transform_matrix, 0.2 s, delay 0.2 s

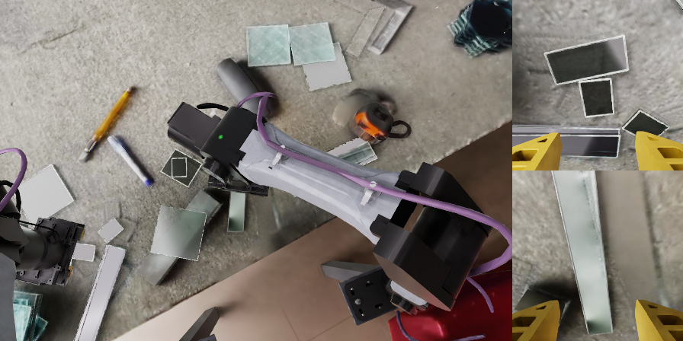R 280 -23 58, 0 0 -100, -51 -86 0, 47. L 268 299 61, -1 1 -100, 82 -57 -1, 45. Camera 149 -1 755, 19 -7 -98, -36 -93 0
right matrix: 0.860 -0.510 -0.001 0.280 -0.510 -0.860 0.001 -0.023 -0.001 0.000 -1.000 0.058; gripper: 0.047
left matrix: 0.570 0.822 -0.007 0.268 0.822 -0.570 0.007 0.299 0.002 -0.010 -1.000 0.061; gripper: 0.045

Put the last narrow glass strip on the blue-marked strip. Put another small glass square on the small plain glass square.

right matrix: 0.913 -0.408 -0.013 0.279 -0.409 -0.913 -0.012 -0.015 -0.007 0.016 -1.000 0.029
left matrix: 0.478 0.878 -0.017 0.266 0.878 -0.478 -0.003 0.303 -0.010 -0.014 -1.000 0.031; gripper: 0.047
